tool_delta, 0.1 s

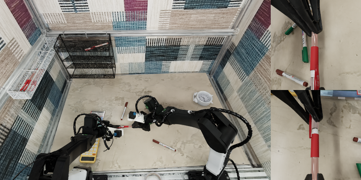R -18 801 381, -76 65 -4, -4 1 100, 8. L -112 801 371, 71 53 45, 1 64 -77, 10. Camera 880, -1 78 63, 100 1 0

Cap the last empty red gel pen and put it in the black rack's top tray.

R506500506501501499492 L503500499500502500490
